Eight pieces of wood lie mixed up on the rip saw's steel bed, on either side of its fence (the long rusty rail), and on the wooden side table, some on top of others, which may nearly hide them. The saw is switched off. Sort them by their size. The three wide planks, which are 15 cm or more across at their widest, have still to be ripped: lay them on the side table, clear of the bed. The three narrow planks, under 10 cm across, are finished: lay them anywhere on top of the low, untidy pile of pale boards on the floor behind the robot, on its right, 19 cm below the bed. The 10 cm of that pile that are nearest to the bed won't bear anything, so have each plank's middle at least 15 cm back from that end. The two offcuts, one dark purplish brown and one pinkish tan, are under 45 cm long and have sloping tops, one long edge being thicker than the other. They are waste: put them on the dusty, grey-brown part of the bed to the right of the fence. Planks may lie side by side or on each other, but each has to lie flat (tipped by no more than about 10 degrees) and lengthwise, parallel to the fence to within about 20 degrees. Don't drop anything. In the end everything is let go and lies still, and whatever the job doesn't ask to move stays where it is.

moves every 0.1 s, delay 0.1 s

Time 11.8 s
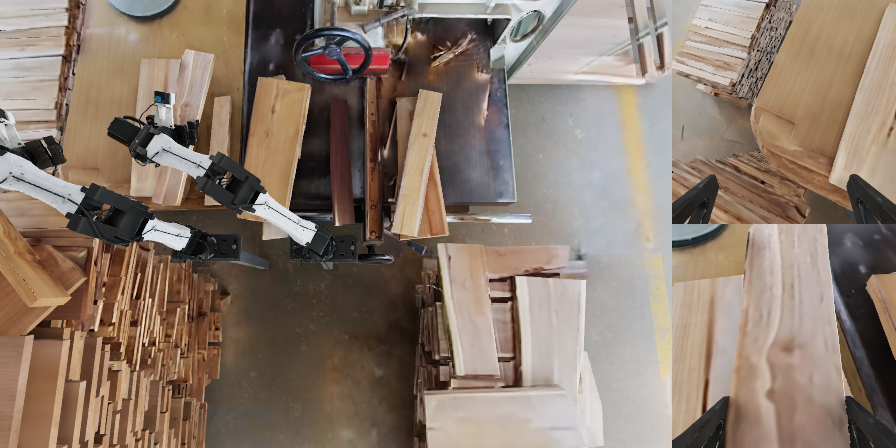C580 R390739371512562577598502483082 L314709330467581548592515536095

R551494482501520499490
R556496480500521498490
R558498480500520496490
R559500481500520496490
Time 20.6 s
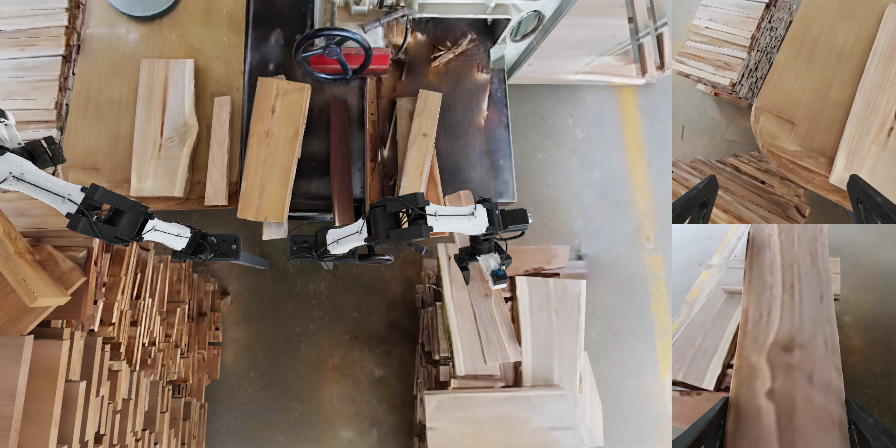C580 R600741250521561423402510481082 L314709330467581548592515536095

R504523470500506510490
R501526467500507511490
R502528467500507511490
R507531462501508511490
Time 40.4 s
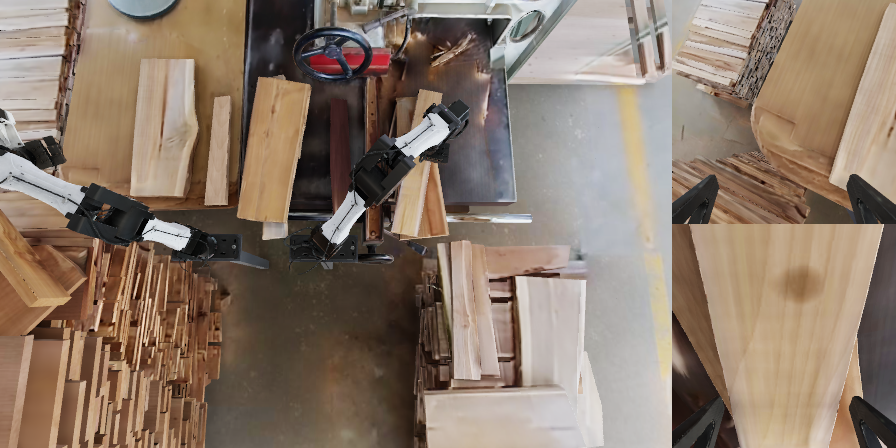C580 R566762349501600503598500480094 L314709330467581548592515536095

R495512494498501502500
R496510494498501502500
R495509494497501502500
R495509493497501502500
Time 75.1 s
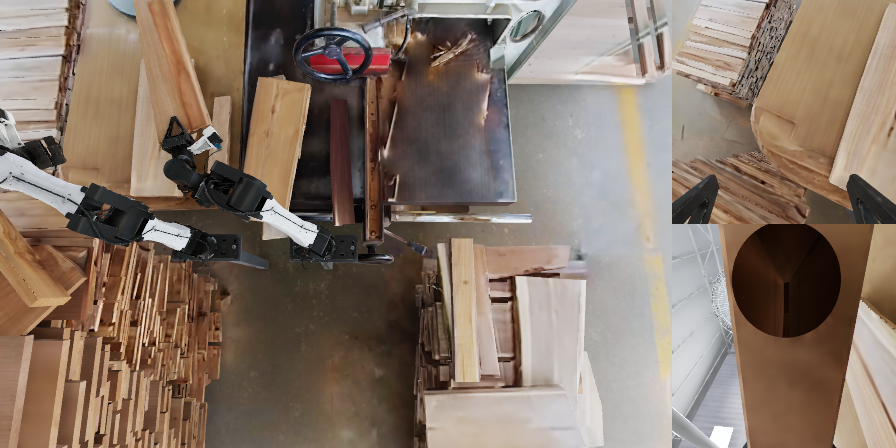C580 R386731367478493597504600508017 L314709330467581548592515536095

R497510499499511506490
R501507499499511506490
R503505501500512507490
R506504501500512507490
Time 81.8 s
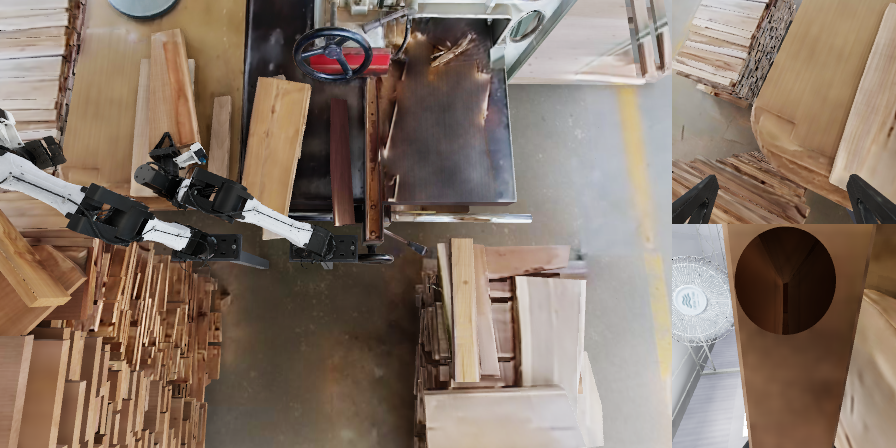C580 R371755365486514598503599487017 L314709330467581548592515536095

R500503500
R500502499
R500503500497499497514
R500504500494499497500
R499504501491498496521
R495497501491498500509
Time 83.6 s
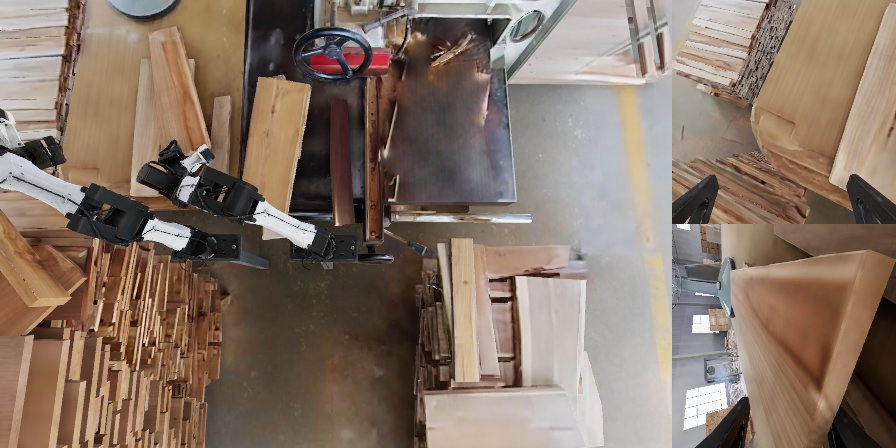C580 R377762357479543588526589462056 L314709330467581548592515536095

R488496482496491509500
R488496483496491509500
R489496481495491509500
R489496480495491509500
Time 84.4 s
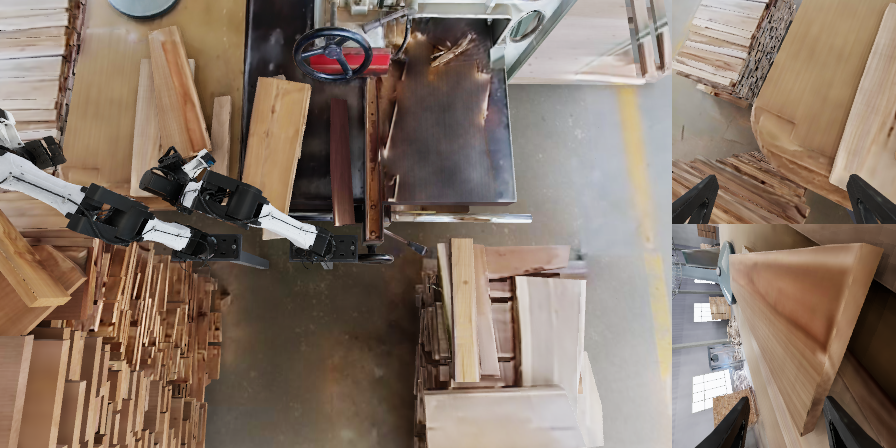C580 R377760351471544585524589462056 L314709330467581548592515536095

R493506490496495505500
R493505490496495505500
R492505490496495505500
R493504491496495504500
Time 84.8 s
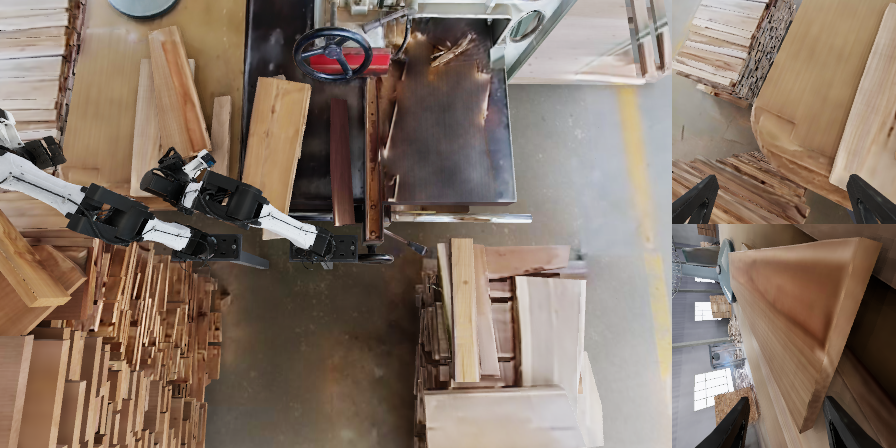C580 R376760350469544584524589462056 L314709330467581548592515536095

R494501494497496504500
R496499497498498503500
R498499499
hold
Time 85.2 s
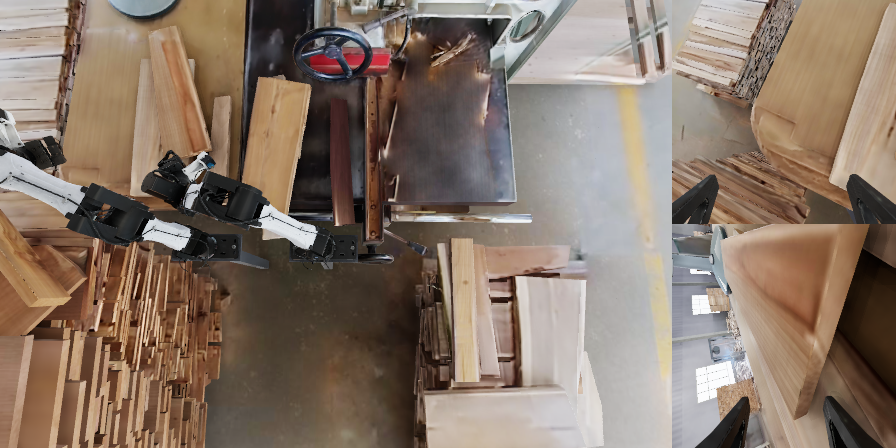C580 R375761349465545582522589460056 L314709330467581548592515536095

hold
hold
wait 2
R505493499497498496495
R509486497493495494495
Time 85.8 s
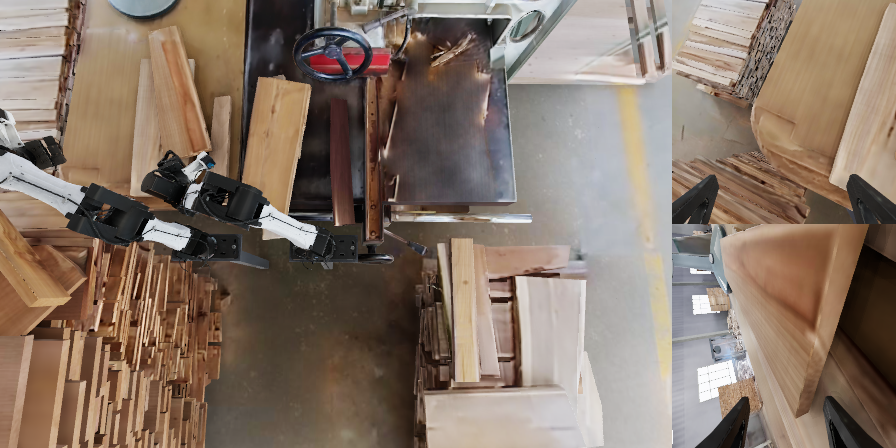C580 R375761348465545582522589460055 L314709330467581548592515536095

R513481498490491490491
R516481499488488487493
R521495504488486482491
R522508505488484479494
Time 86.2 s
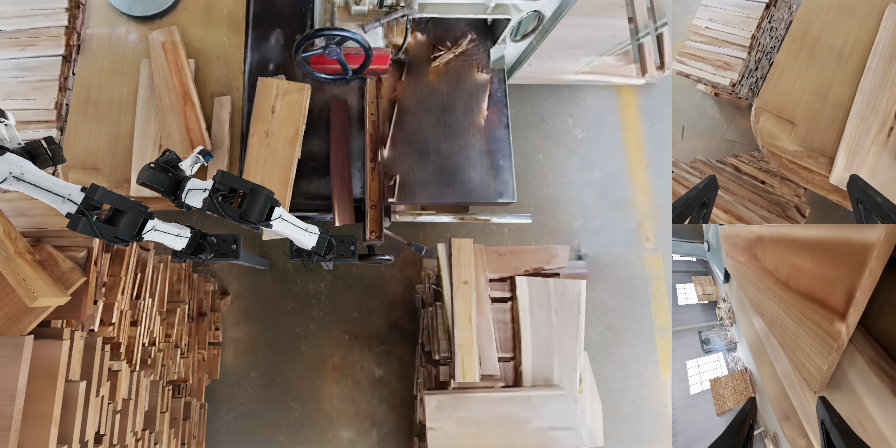C580 R377752348460553575528585455044 L314709330467581548592515536095

R519513505488482478492
R516511505489480479494
R515505506491480481492
R515501506492480482495
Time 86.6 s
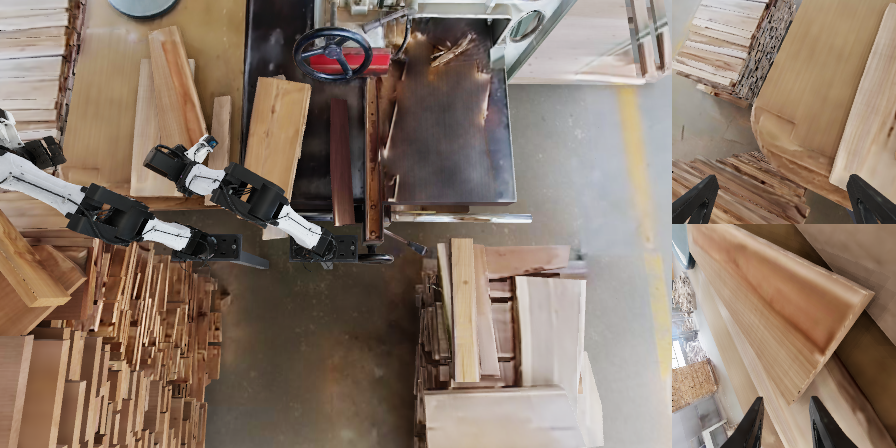C580 R384754351461569561551571452033 L314709330467581548592515536095

R515500506493479481492
R515500506494479481494
R516501506495479481492
R518504506496480480495
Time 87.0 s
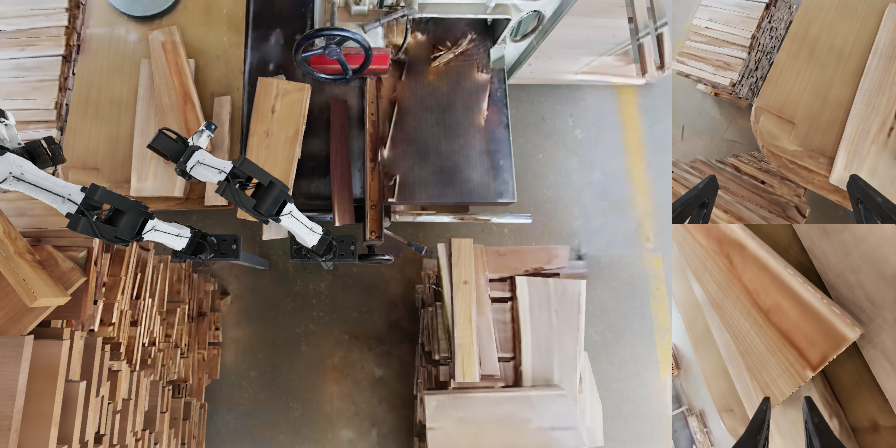C580 R388753354463578550569560458023 L314709330467581548592515536095

R519505506496480479492
R519507507497480479494
R520511507497480478492
R522516507497480477495
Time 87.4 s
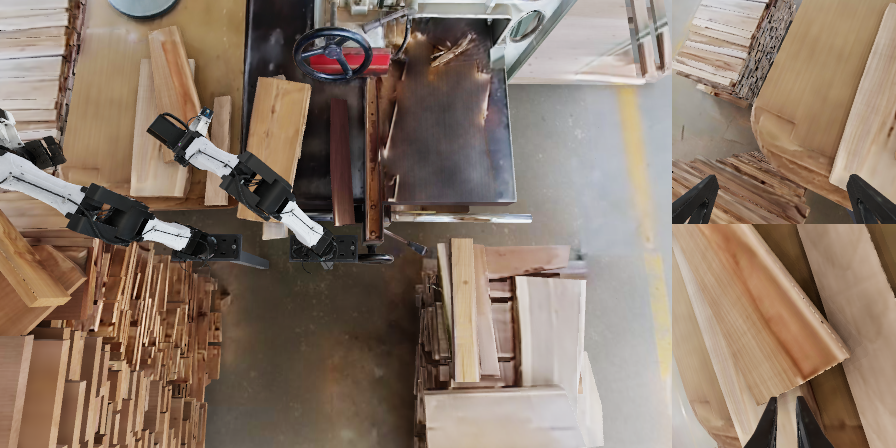C580 R392748357467583544582549471014 L314709330467581548592515536095

R523520507498480476494
R523521507499481476500
R523520509500481476500
R522518511501481476500
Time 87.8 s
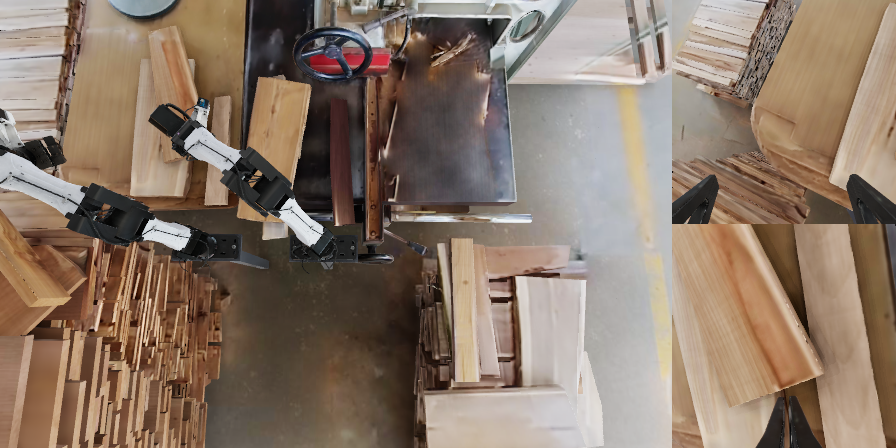C580 R396749360474588540593533487006 L314709330467581548592515536095

R522520515503482476494
R522523518504483476494
R521528519504485476500
R519530519504486477500
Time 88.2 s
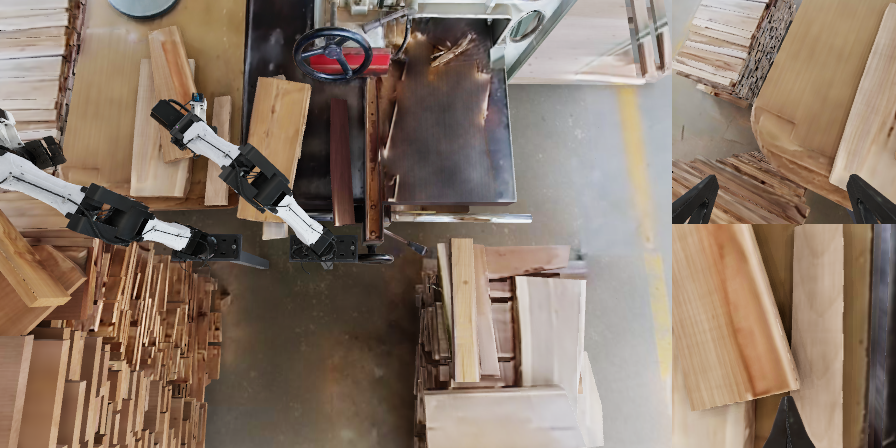C580 R400751363482590540598519502000 L314709330467581548592515536095

R515533516503490482500
R512534513503493486500
R509533510502496490500
R507535508501498492500
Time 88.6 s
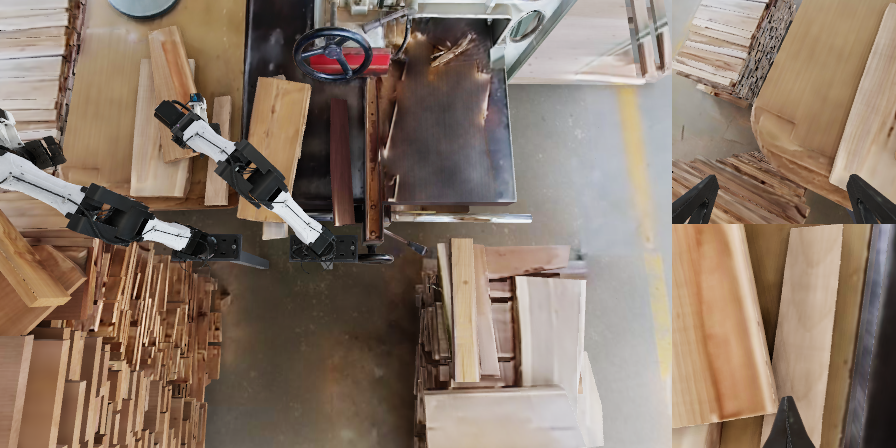C580 R402756366489590542599506512000 L314709330467581548592515536095

R508531505500499493500
R508527504499500494500
R503522503499501494500
R497519503499501494500
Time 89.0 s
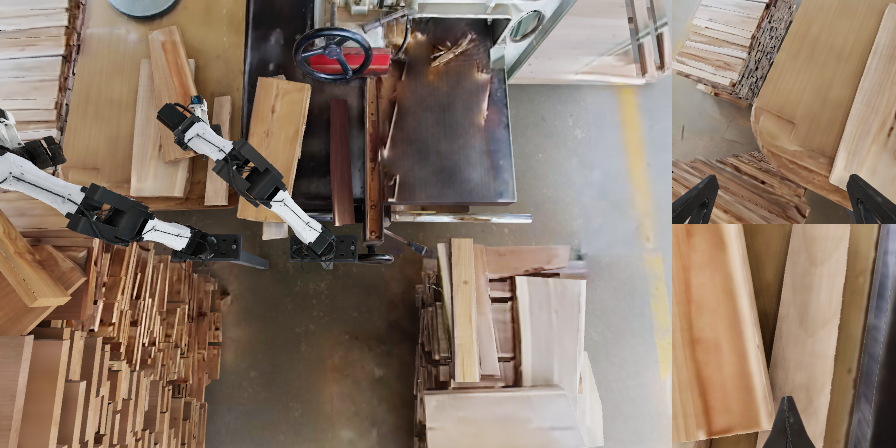C580 R402760367490590543599504514000 L314709330467581548592515536095

R492519502499502494500
R488516502499503495500
R487513499499503495500
R488513497498504495500
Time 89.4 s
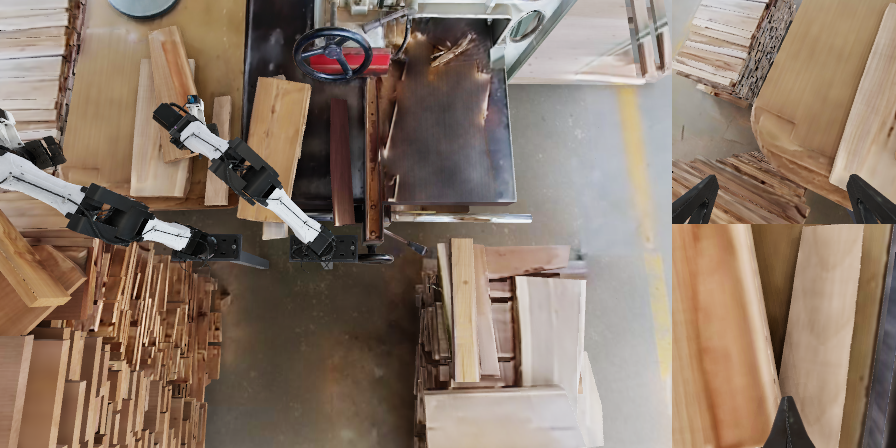C580 R398761368491590543599504513000 L314709330467581548592515536095

R490515497498504495500
R491517498498505494500
R497518498498504494500
R498518498498504494500
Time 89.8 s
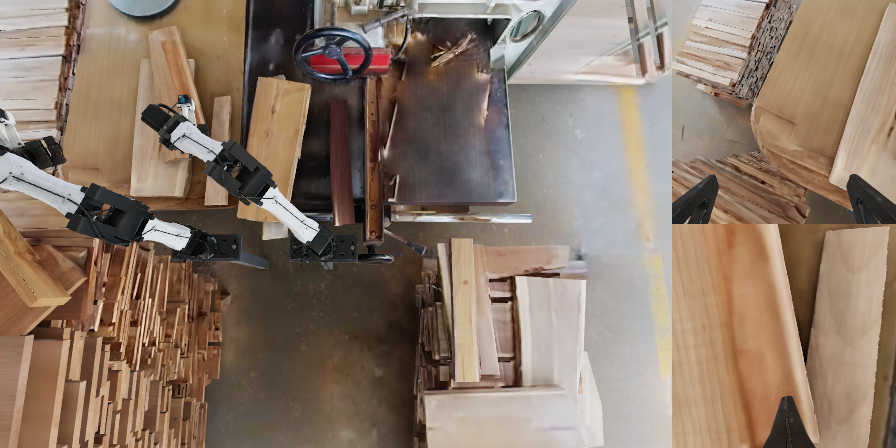C580 R392760368490590544599505512000 L314709330467581548592515536095

R500517498498504493500
R498516500498504494500
R500516499498503494500
R502518498498503494500
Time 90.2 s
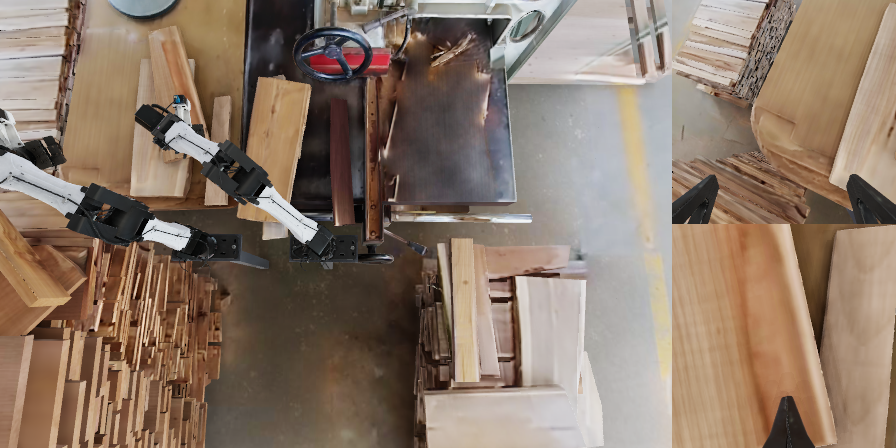C580 R389760368491590543599505510000 L314709330467581548592515536095

R501518498498503494500
R498518499499503494500
R498517499499502494500
R501518499498502494500
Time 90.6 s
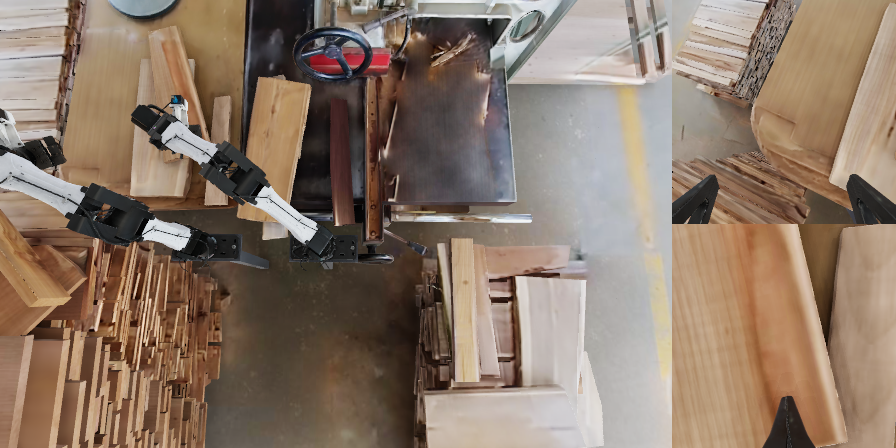C580 R387760367492590543600505508000 L314709330467581548592515536095

R505518499498502493500
R507518500498502494500
R507518500499502494500
R507518500499502494500
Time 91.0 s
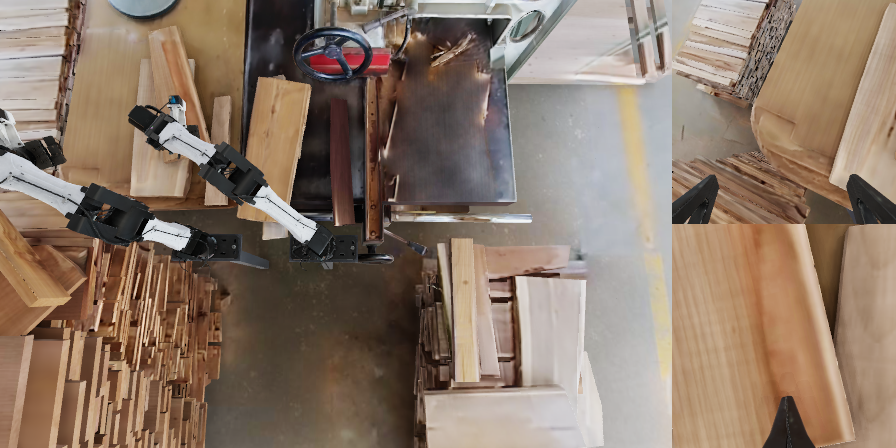C580 R386760367492590543600505508000 L314709330467581548592515536095

R507518500499502494500
R506516500499501495500
R504510500499501496500
R503507500
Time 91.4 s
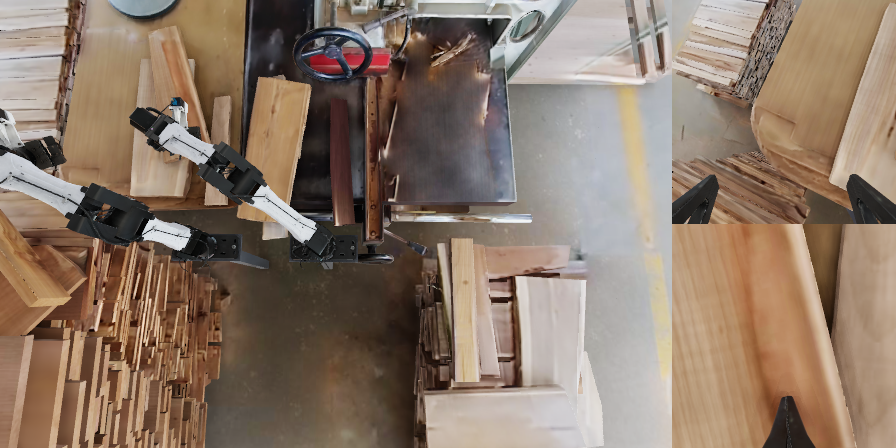C580 R386763367496590543600501507000 L314709330467581548592515536095

R503507500
R504507499
R504507499
R503506499
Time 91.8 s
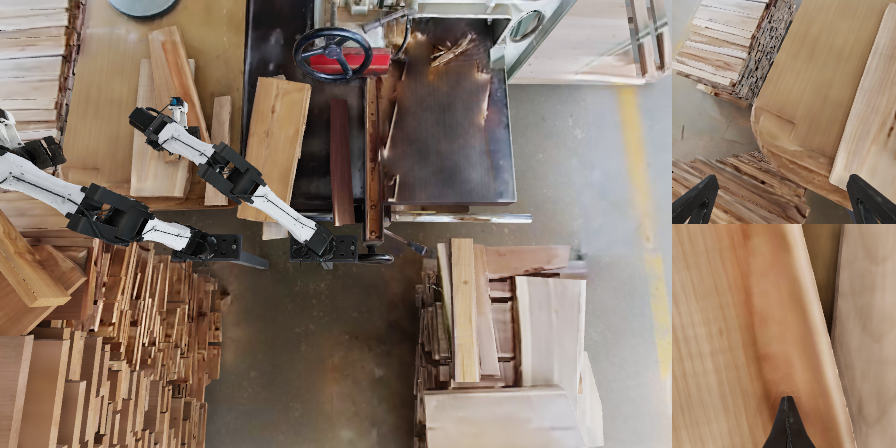C580 R386763367497590543600500507000 L314709330467581548592515536095

R509499499
R513492500499499499500
R523490503499497499500
R533488505499496499500
R531488505498496499500
R529489508499496500500
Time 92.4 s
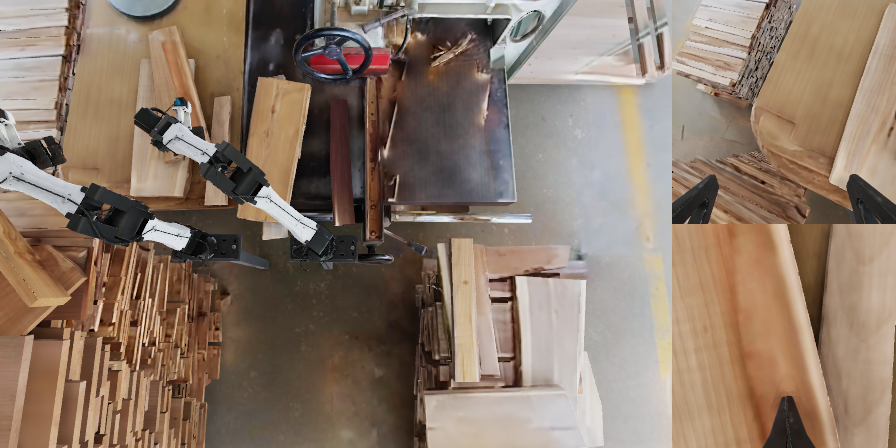C580 R391762368497590543600499508000 L314709330467581548592515536095

R522490507499494502500
R521491505499494502500
R516491504499495502500
R512495503499496501500
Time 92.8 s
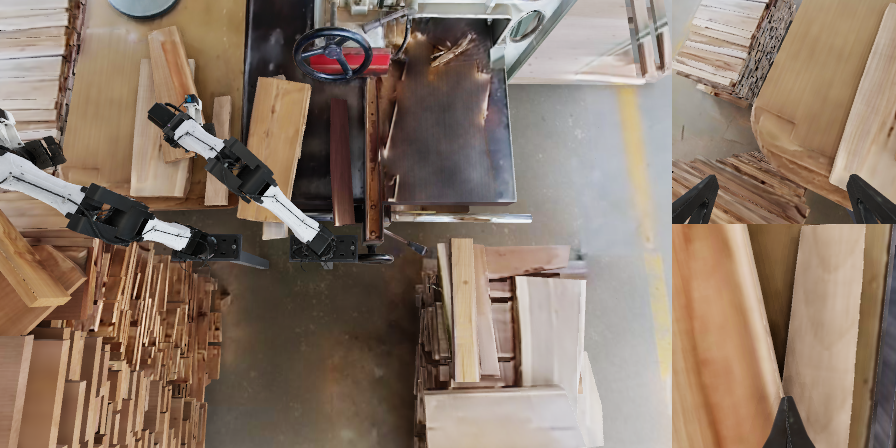C580 R400764370499591542599497510000 L314709330467581548592515536095

R504493502500496503500
R497489503502495505500
R494487504502496507500
R492487504503496507500
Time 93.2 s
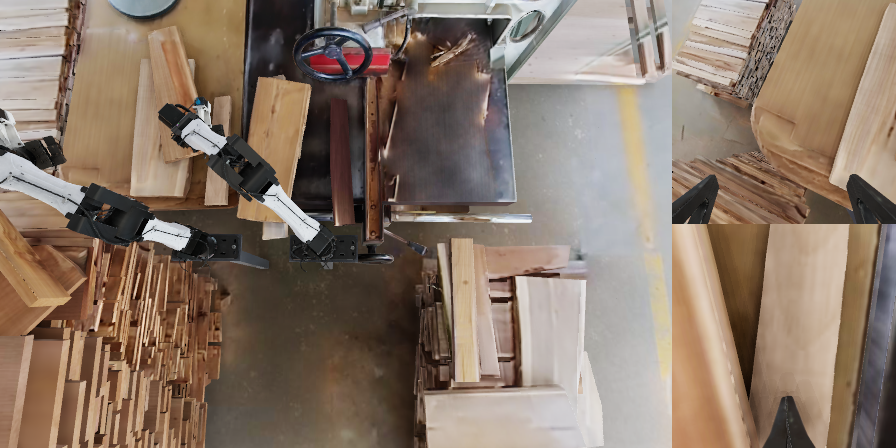C580 R404768369501592539599494511000 L314709330467581548592515536095

R491487504503497507500
R492490503502497506500
R493491502501498506500
R494491501501498505500
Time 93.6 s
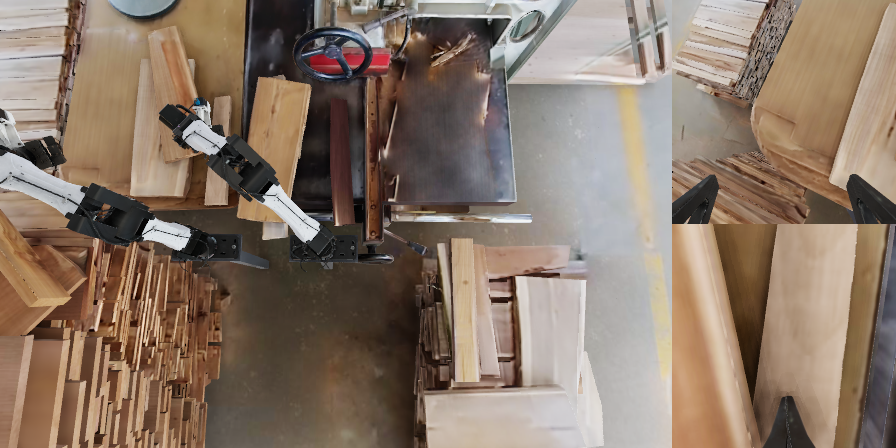C580 R403768370499591541599496512000 L314709330467581548592515536095

R495491501501498505500
R495491500500498504500
R496491500500498504500
R496490500500498504500
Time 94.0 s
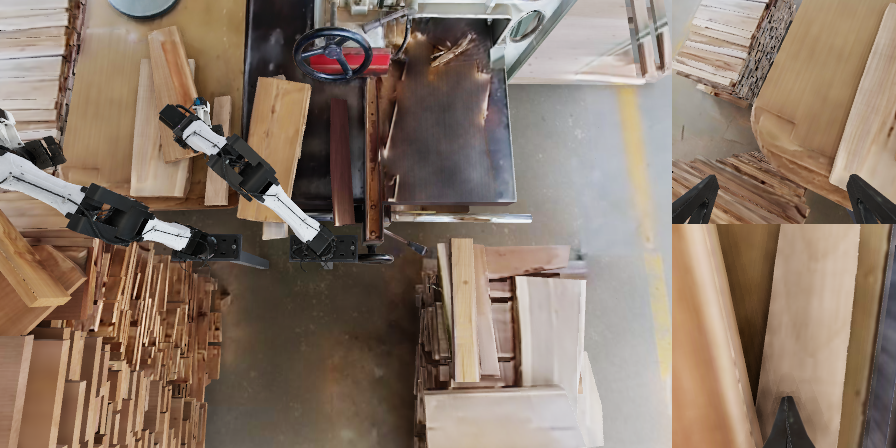C580 R402768370498591542599496512000 L314709330467581548592515536095

R496491500500498504500
R497491500500498504500
R497491499500498503500
R497491500500498503500
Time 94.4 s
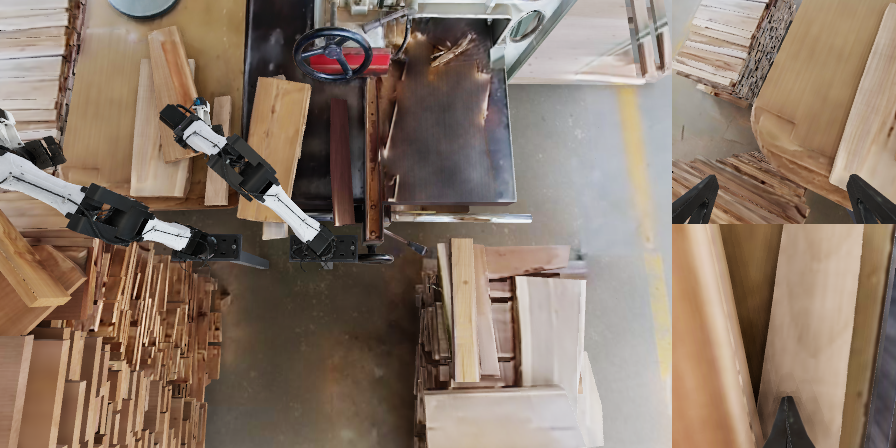C580 R402768370496591541599498513000 L314709330467581548592515536095

R498491500
R498491501
R499491502
R499492503
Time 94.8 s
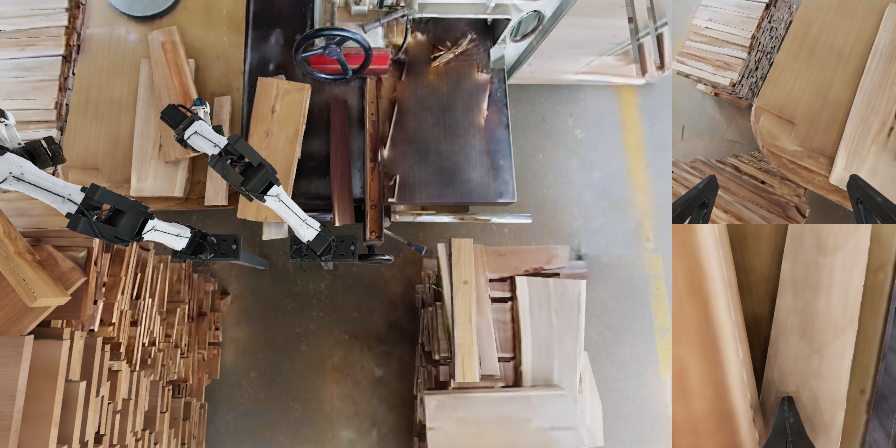C580 R402768370495592540599499515000 L314709330467581548592515536095

R499494503
R500497502
R500499502
R500499502
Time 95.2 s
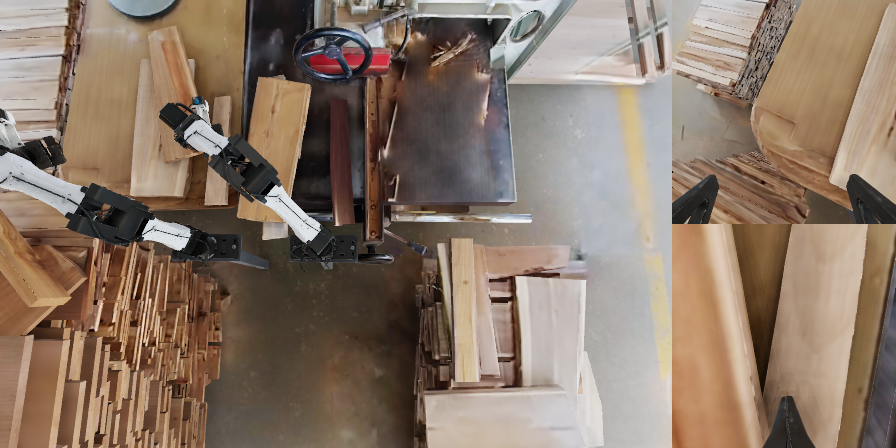C580 R401766370494591541599500515000 L314709330467581548592515536095

R500499502
R500499502
R500499502
R500499502
R500499502
R500499502
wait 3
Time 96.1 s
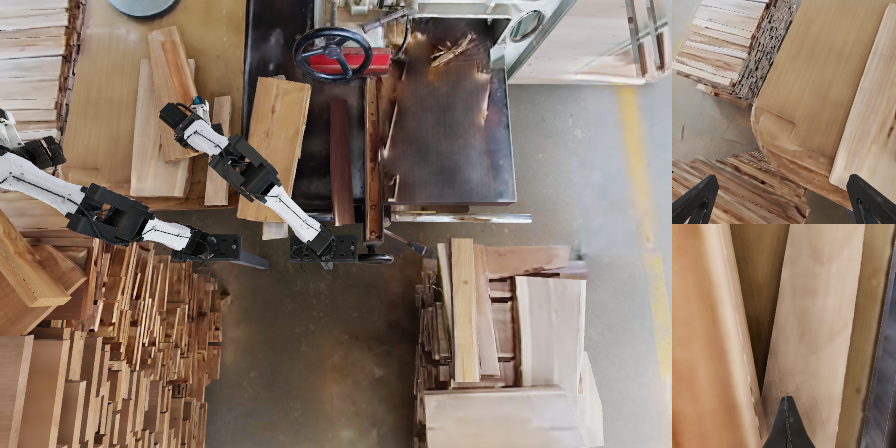C580 R402766370494591541599500515000 L314709330467581548592515536095

hold
R492499500500501500500
R486499499500502500500
R482501498
R483511494498503498500
R484523487496503495500
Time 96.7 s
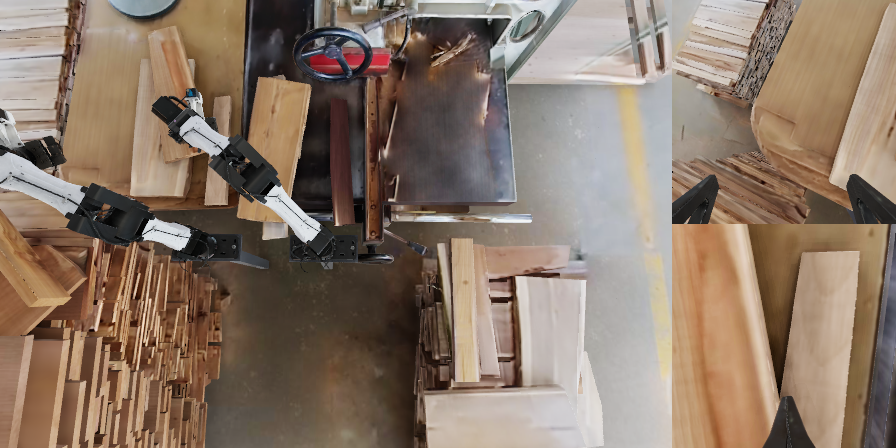C580 R396759374490588546599504513000 L314709330467581548592515536095

R485528485495504494500
R492526487495503494500
R494523489495503495500
R496521491496503495500
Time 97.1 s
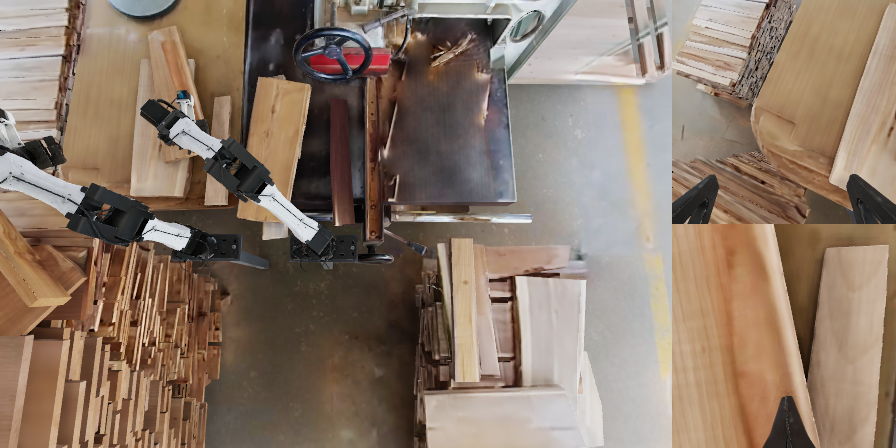C580 R391761372492589545599503511000 L314709330467581548592515536095

R494521491496503495500
R495523490496502495500
R496524488496501495500
R497524489496502495500
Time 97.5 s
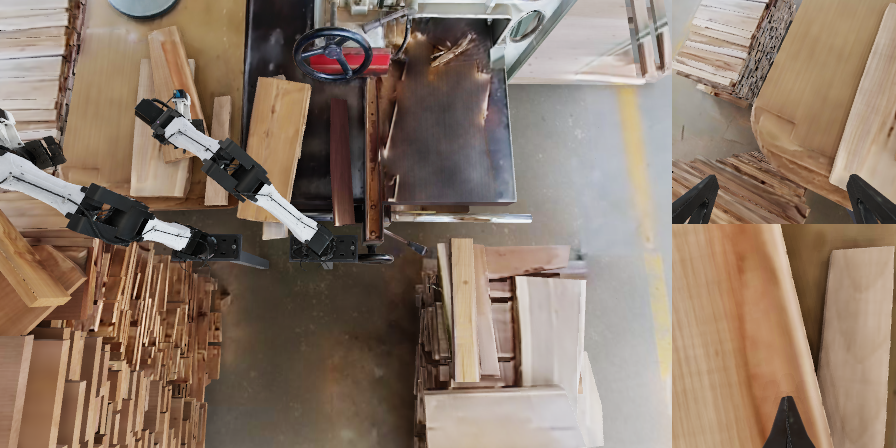C580 R389760372493589545600503509000 L314709330467581548592515536095

R495523490496502495500
R493522491497502495500
R496523490496501495500
R500524490496501495500
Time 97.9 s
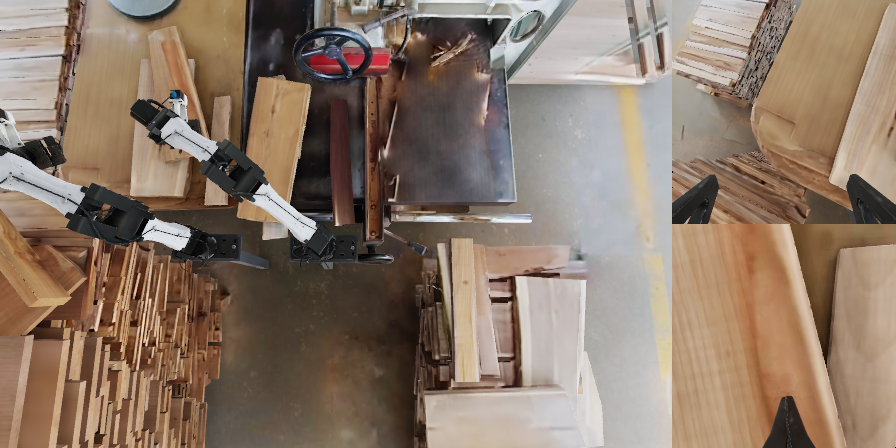C580 R386760372493589545600504507000 L314709330467581548592515536095

R503524491496501495500
R503524492496501495500
R502523492497500495500
R502523492497500495500
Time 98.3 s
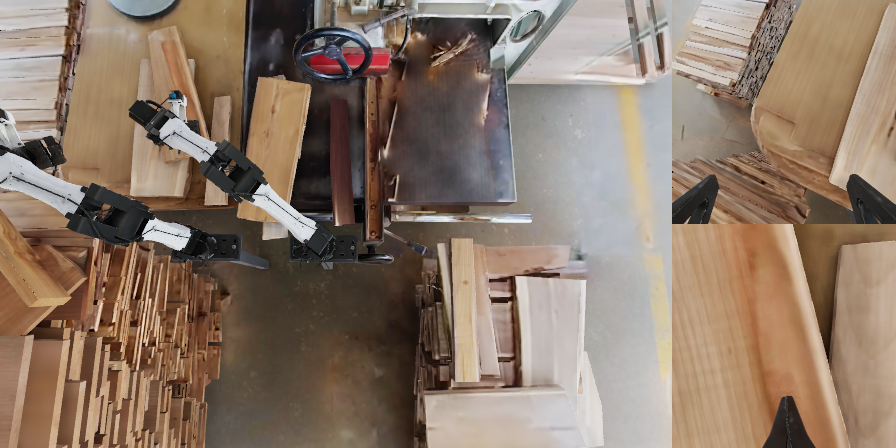C580 R386760371494589544600503507000 L314709330467581548592515536095

R502521492497500496500
R502514494498500497500
R502512495497500498500
R502512495497500498500
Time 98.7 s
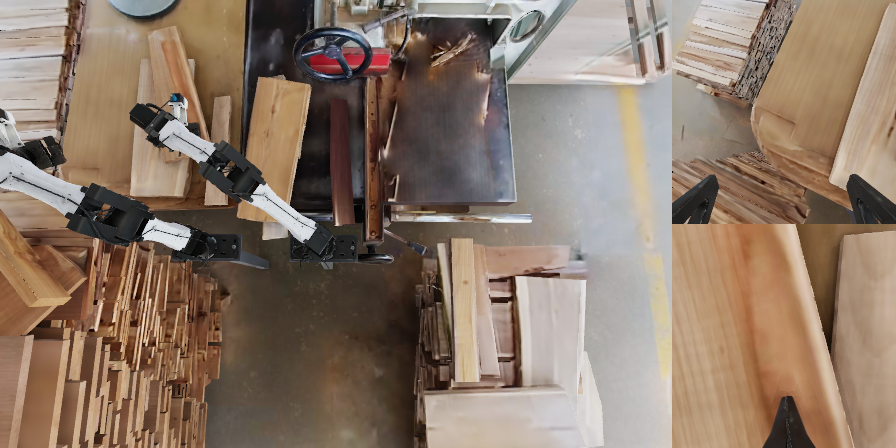C580 R386762371497589545600501506000 L314709330467581548592515536095

R501511495497499498500
R501511495497499499500
R502511495497499499500
R501511495497499499500
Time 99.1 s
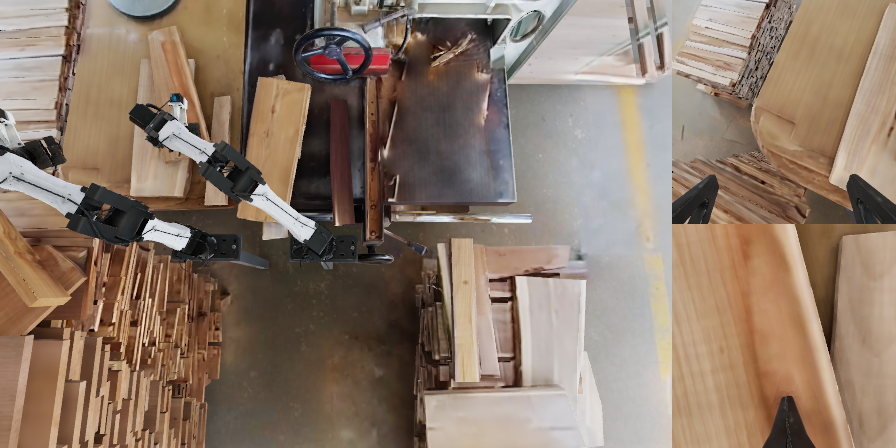C580 R386762371497589545600500506000 L314709330467581548592515536095

R504501495497498500500
R506491495497497501500
R514485496497496504500
R522478496497494507500
R533479495496492510500
R541479500497491513500
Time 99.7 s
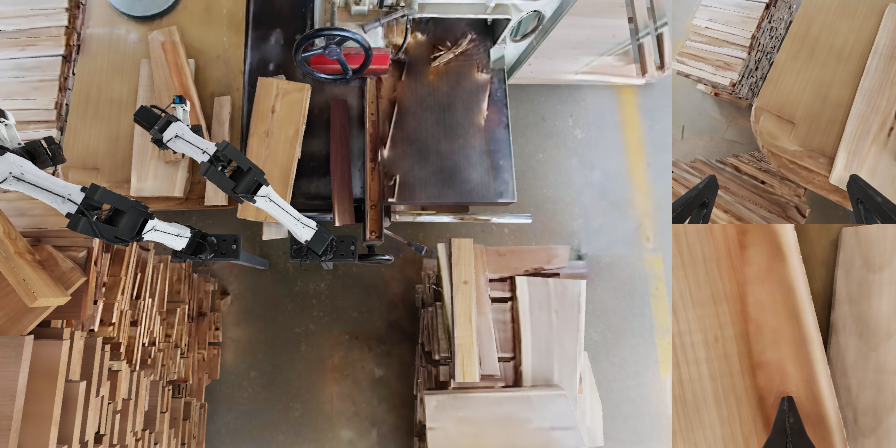C580 R389763368493590543600504509000 L314709330467581548592515536095

R537482505499492515500
R529485508501492515500
R513493508503493512500
R497492510506494512500
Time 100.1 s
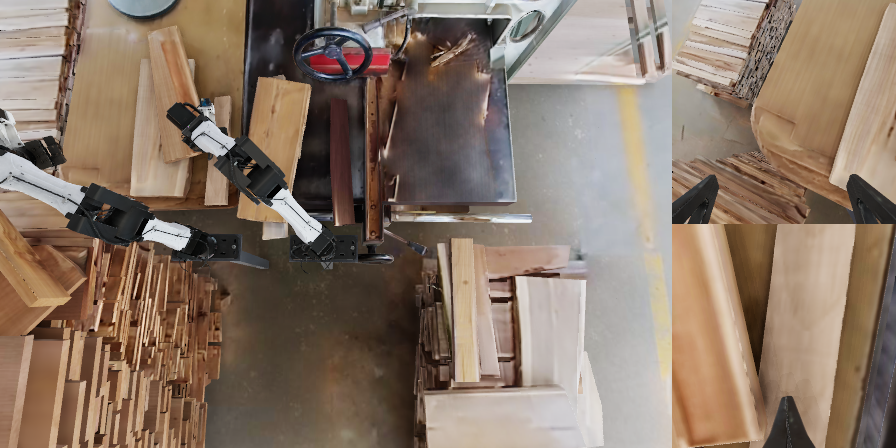C580 R406768366485593533599512512000 L314709330467581548592515536095

R489488513508495511500
R491494511507497508500
R495493508505497505500
R498492506504498504500
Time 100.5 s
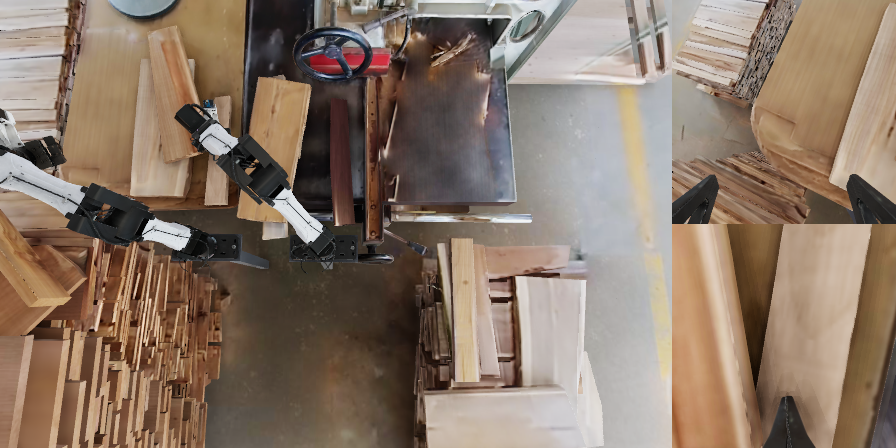C580 R403768367477590536597518516000 L314709330467581548592515536095

R497496505503498502500
R495499504503498502500
R492501504502499502500
R490502504
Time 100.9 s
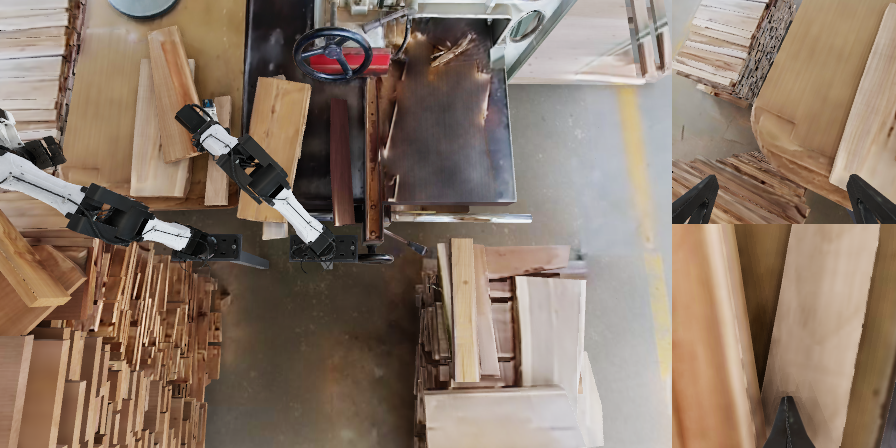C580 R402768368475589538597520516000 L314709330467581548592515536095

R487502502501501500500
R485501499
R485500498500502499500
R484500496500502500500
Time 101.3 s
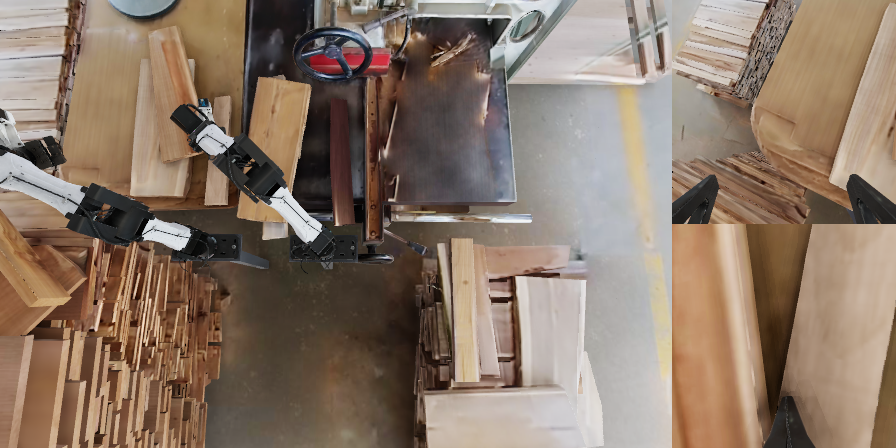C580 R398769369475589539597520516000 L314709330467581548592515536095

R483499496500503500500
R482498496
R486496497
R486488500501502503500
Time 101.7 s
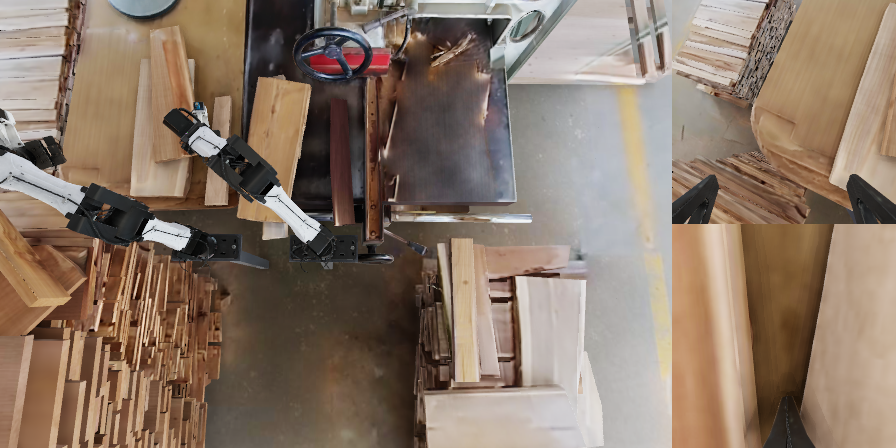C580 R394772368479590538598517514000 L314709330467581548592515536095

R486485502502502503500
R483485502502502504500
R483485502503501504500
R483485502503501504500
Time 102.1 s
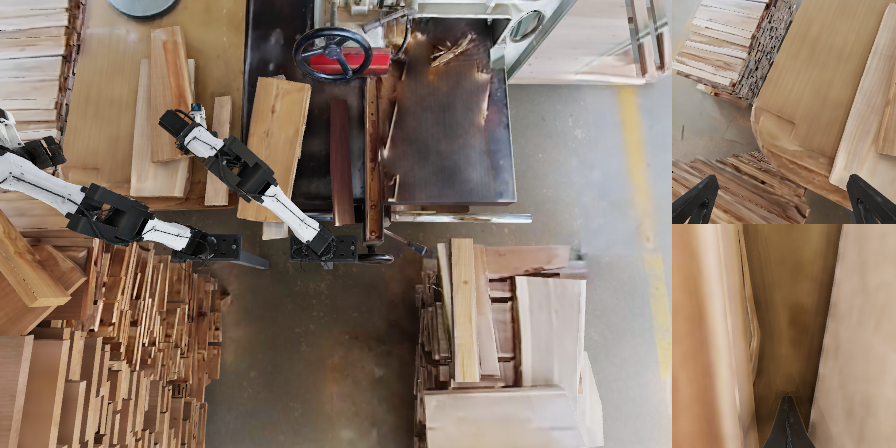C580 R392773367480591538598516512000 L314709330467581548592515536095

R483485503503501504500
R481485503503501505500
R482485503503501505500
R485485504503500505500
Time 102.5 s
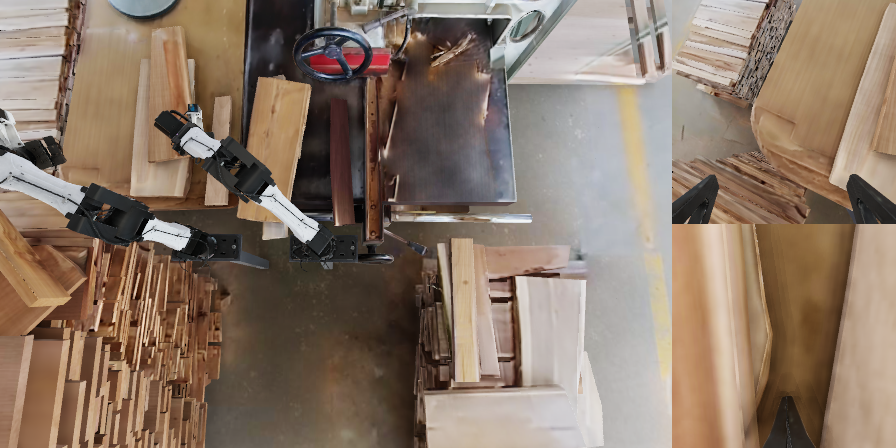C580 R390773367481591538598516510000 L314709330467581548592515536095

R487485504503500505500
R489485504503500505500
R489485504503500505500
R489485504503500505500
R489485505504500505500
